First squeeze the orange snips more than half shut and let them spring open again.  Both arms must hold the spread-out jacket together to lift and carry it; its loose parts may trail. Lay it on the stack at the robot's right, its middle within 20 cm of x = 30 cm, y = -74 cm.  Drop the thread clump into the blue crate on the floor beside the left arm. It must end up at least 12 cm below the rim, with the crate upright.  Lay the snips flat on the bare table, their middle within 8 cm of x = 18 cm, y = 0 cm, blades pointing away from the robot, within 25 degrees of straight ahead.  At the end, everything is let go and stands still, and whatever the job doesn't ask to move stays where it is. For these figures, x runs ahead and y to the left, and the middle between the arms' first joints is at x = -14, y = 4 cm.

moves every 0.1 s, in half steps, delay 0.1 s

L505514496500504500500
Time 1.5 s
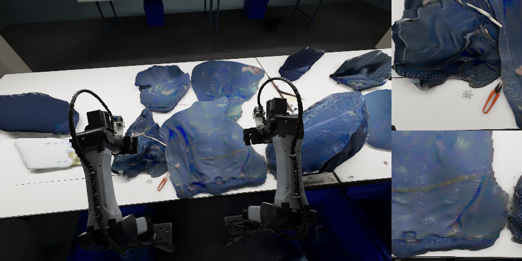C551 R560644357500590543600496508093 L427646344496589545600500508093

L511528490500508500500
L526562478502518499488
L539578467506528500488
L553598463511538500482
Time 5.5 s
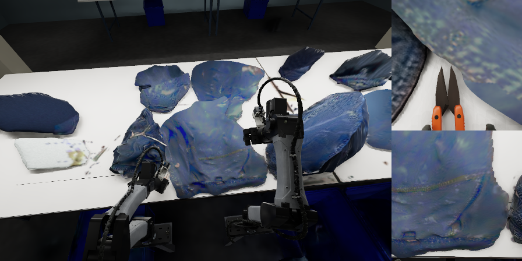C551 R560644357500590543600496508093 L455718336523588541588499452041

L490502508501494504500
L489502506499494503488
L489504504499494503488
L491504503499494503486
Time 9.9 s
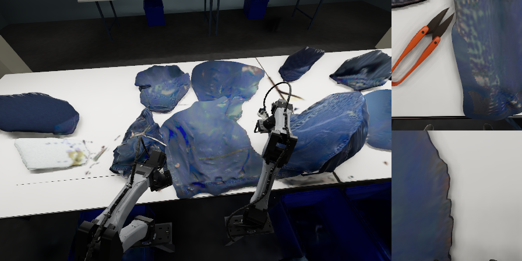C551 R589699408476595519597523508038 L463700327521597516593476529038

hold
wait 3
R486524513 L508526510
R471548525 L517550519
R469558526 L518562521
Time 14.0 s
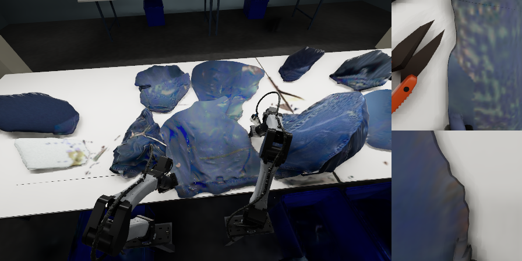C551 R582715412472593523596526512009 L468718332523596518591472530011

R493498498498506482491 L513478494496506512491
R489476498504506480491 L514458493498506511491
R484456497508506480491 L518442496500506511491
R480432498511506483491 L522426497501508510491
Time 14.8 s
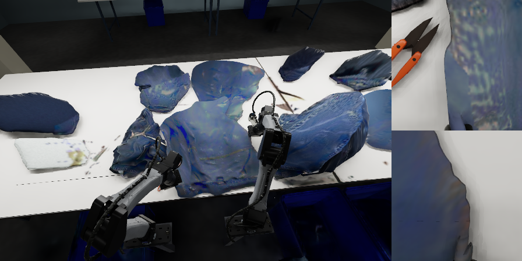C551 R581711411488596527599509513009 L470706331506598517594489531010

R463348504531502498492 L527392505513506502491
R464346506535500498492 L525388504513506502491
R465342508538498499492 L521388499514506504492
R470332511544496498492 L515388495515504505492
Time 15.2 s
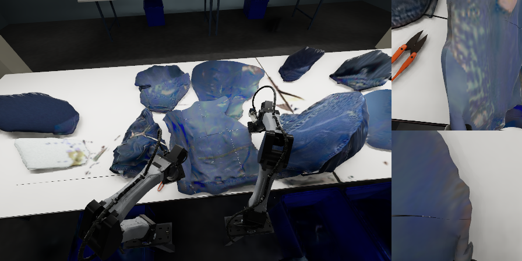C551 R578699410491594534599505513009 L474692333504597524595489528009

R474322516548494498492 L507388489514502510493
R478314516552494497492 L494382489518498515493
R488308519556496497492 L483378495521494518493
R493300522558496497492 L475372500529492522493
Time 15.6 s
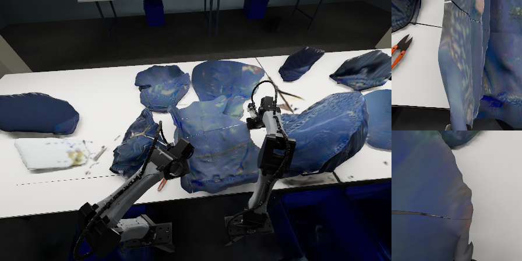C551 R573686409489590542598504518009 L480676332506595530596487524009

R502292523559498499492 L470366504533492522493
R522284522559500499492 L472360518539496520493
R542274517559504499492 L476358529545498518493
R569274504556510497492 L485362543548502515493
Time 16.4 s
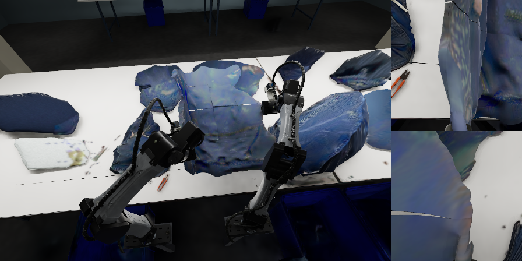C551 R587650410490574566599502511009 L488643338506585552598485514009

R608368464534520494492 L531374582562516502493
R617398459530524494492 L544378589563516497493
R620410456529526492492 L554378594565516492493
R622412449528526490492 L562376599565516486493
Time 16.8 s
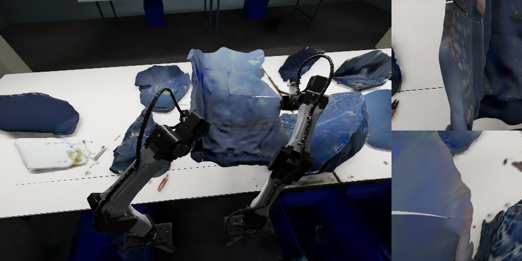C551 R606639404499569573600504498009 L496636346513578562599486498009

R621406447529526486492 L570370603565514480493
R623402445530524483492 L579360604566514471493
R621406441529526481492 L585354604566514464493
R617410436527524480492 L589350603566514458493
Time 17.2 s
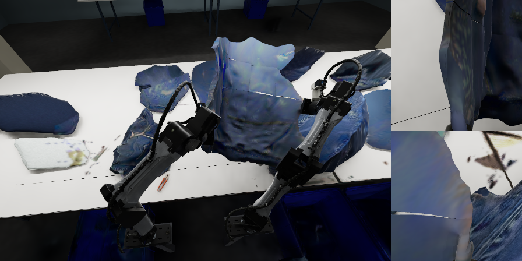C551 R627637395511566574598506481009 L509636355521572567597489480009

R615414435524526479492 L594342605566514452493
R614414431526526476492 L599338603568514445493
R612420425524526477492 L604336599569514442493
R610420419524528479492 L608338592569514438493
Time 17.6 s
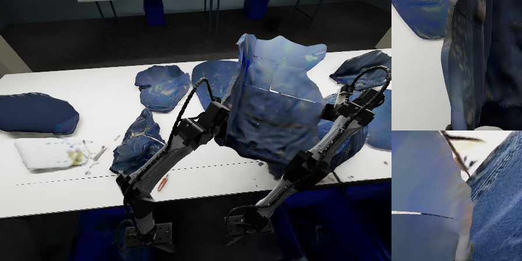C551 R647636385524563574594505465009 L524636366535564569593487466009

R611422417524528479492 L611338588568514434493
R608422416526530478492 L615334581569514430493
R603416413529532479492 L617330574568514428493
R598414411529532479492 L616326566565514425493
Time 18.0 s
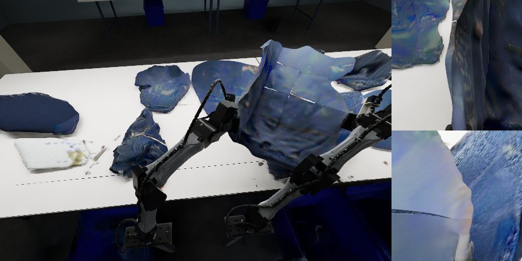C551 R666637371537560571587504451009 L542638376550551570586482452009

R596422410530532483492 L615320557562512423493
R593432408528534488492 L611308550559512420493
R588440406529534492492 L606298543556510419493
R578452409527530499492 L592306534546508420493
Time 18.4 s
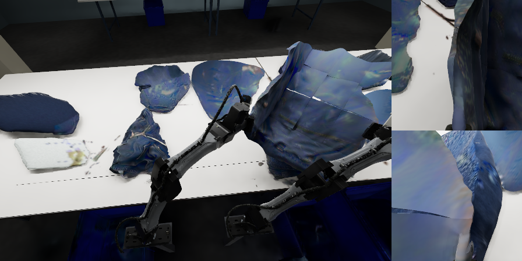C551 R683636357552553567578503438009 L563644383563539567577479440009

R569460412526526502492 L579314526537506424493
R552476425522518507492 L555342517527502431492
R539494436518512511492 L540374511519500438492
R520502453515506512492 L518416509508496451492
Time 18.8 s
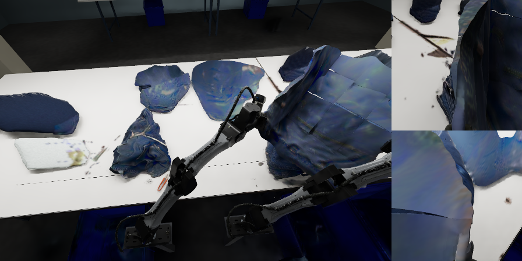C551 R697642343559552562570508429009 L579644386573529562568475431009

R508506463513504514492 L510436516506494456492
R495502479513504512492 L499454522504494463492
R489504487511502513492 L491466524501494468492
R485504495511502513492 L483462525499494473492
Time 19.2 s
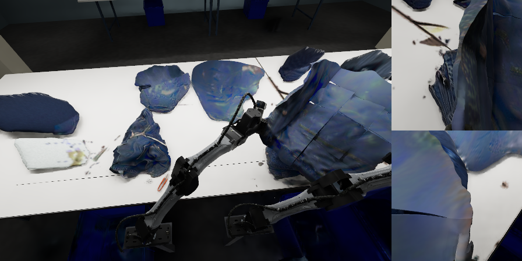C551 R701654337554558561568514428009 L582656385574534558567471432009

R489490498509502507492 L476452529498494475492
R494486500508504504492 L473446537499496479492
R496488501507504502492 L473462539497498486492
R497500503506502504492 L476486536493498492492
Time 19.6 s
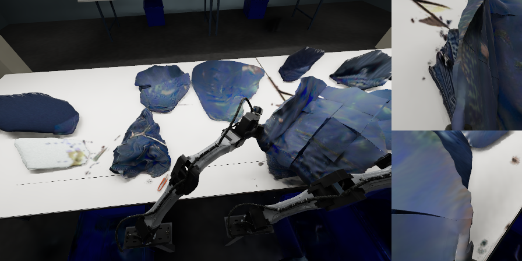C551 R699664337547564561566521427009 L581665386574541554567465434009

R498506505504502505492 L482506534490498497492
R499508509502500506492 L488520532491498499492
R497512510500500506492 L492530526491502499492
R496518508498498507492 L496536518491504499492
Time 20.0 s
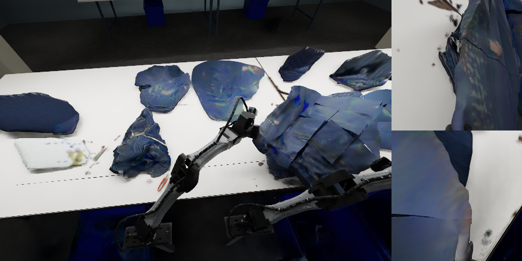C551 R698673337541569560563526427009 L577674389571549551570462439009

R495516510496498508492 L501538515491506499492
R494516513498496507492 L507542508491508499492
R496516512499496509492 L510546505491510499492
R494512513501496510492 L511546502489510498492
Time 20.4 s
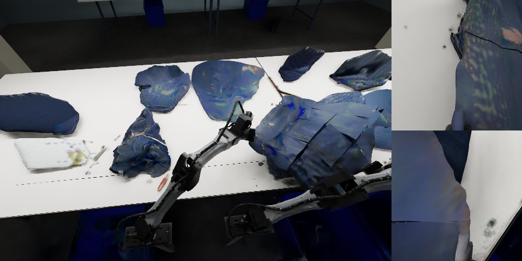C551 R698684337533574558561530427009 L576685391568557547572459444009

R492510513504496511492 L514542497488510496493
R492500513508498510492 L513532495489510493493
R493492511509500507492 L513520495491510493493
R496478508510502503492 L511506500495508491493
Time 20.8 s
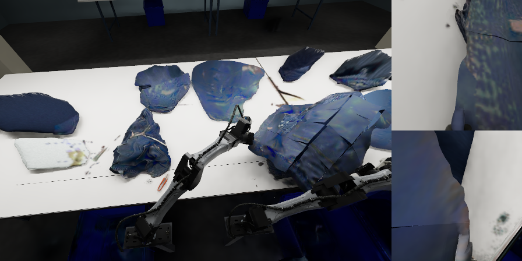C551 R696693340524577559562535429009 L577695389568561540572454447009

R499470504509504501492 L511502502499508492493
R501466504507504502492 L508496506502508493493
R501466502506504500492 L507490508504506494493
R503466501506504500492 L507488508506506494493
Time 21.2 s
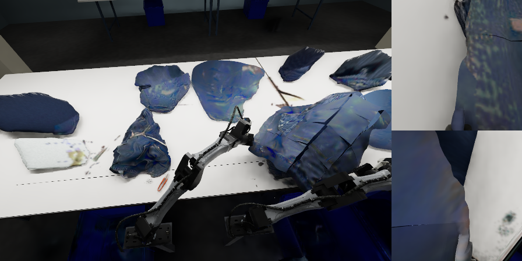C551 R696695341522577561561538430009 L577697388569562537571451449009

R503462501506506498492 L507488508506506494493
R504462501506506498492 L507488508507506495493
R504462501506506498492 L508488510507506495493
R504464499505506496492 L507488508507506495493
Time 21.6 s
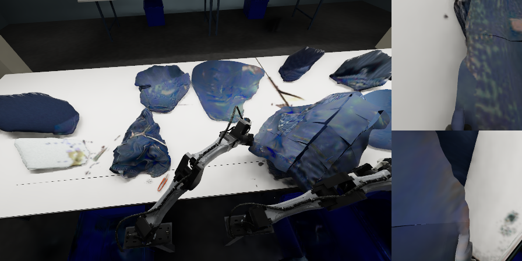C551 R695695341521576561561539431009 L577697388570562536571451449009

R506466498503506497492 L507486508507506495493
R506468498502504495492 L505484507507504495493
R508468497502504495492 L504484505508504497493
R506470498502504495492 L503488503506504498493
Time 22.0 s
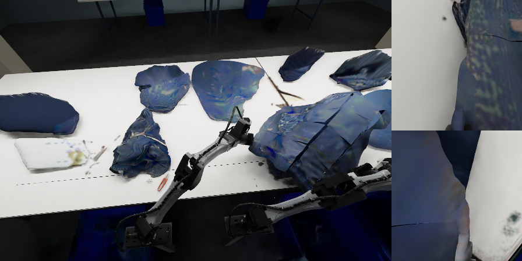C551 R695694341521576562560540431009 L578697389571561536569450448009

R506472498501504496492 L504492499
R505480496 L503494497
R504492499 L502498495
R501500497 L504500492
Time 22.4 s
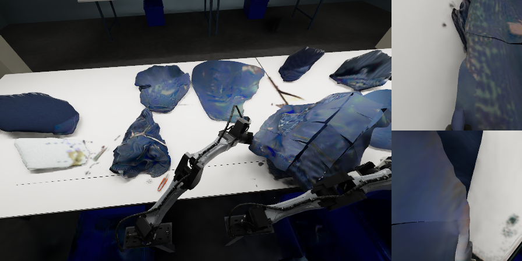C551 R696691341523575562561539431009 L577696390571559537569450447009

L504500494
L502500495
L501500496
L501504496
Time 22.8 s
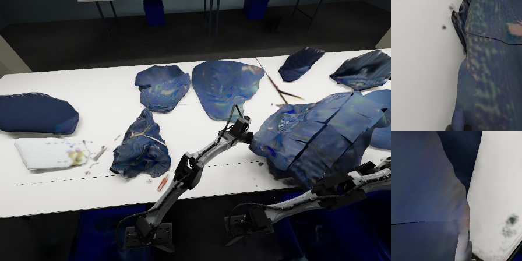C551 R696691341523575562560539430009 L577695391572559538569450447009

L500506494
L500506494
L501506496
L501506496
L501504496
L501506496
R500502500500500500538 L501506496498502501539
R500502500500500500538 L501504496498502501539
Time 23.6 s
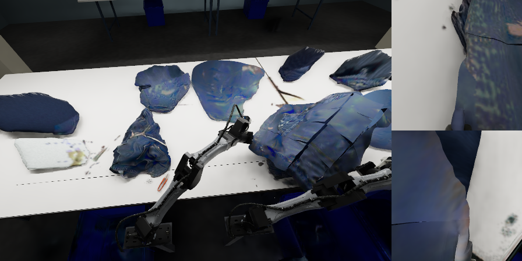C551 R696690341523575562559540429014 L578695390572559537568451446015

R499502503499494496527 L498504501498496501526
R494506506498488494500 L494504506496488499500
R493510509498486494500 L493504509496488499500
R492510507498488494500 L493504509496488499500
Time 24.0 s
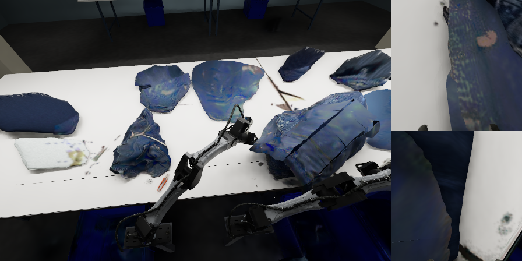C551 R697689340525575561555541427046 L578695389573559534566452442046

R492510507499488496500 L494498508497490499500
R491504503499492498500 L489484504497492499500
R491492499500494500500 L485468499
R488474489 L466428488
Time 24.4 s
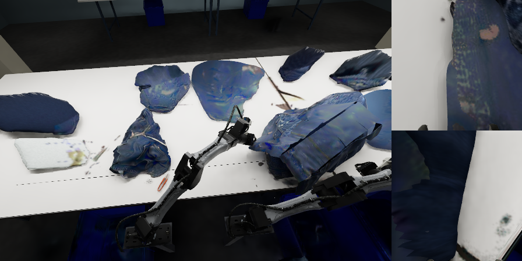C551 R697690340525575561559538429046 L577698389571561535568451446046

R485456482 L451378481504498494500
R484440474 L419340473508498499500
R482440466 L399322472514498504500
R473450465501500508500 L367358476515496518500
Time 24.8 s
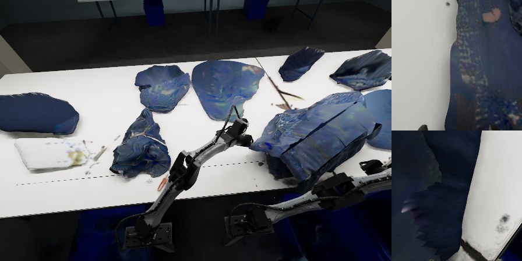C551 R696679338528574562561536430046 L570691383569565533571452448047

R466474469501498515500 L345410482513494531500
R454502478497498522500 L334462479509494544500
R450498485496500518500 L330488474504494549500
R447486495495500510500 L330492468504496549500
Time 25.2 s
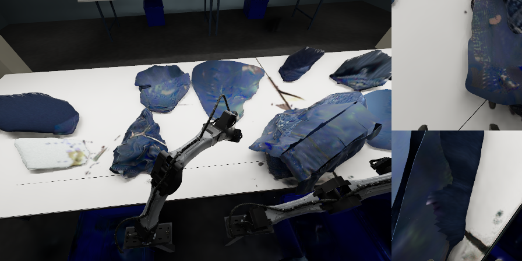C551 R693667333529573562562535430046 L549678380559571538578463449047

R444468498494502500500 L331482464506496549500
R441442501492502488500 L329476460508496548500
R461416509494502470500 L332478457510496547500
R464432519493502473500 L335488452508496542500
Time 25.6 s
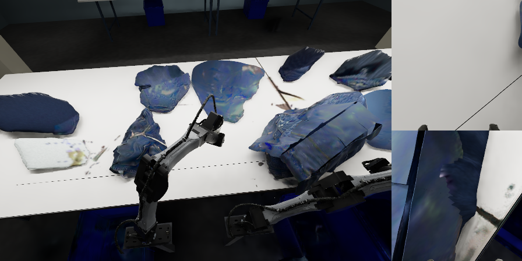C551 R682663332526576559560535428046 L525679374539583540586483452047

R461460522492504482500 L335498447506494536500
R462472519491506486500 L340506443504490524500
R461472516489506487500 L346508441505486513500
R460464514491508486500 L358510439505486507500
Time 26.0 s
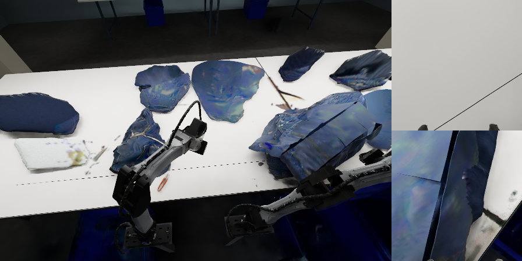C551 R672654335534575557565526428046 L500682365522588541590497457047

R458458513490508484500 L367510440507486502500
R456458513490508484500 L376514442508486499500
R456462513491508486500 L379520438508488499500
R458466513492508488500 L385524436506488500500
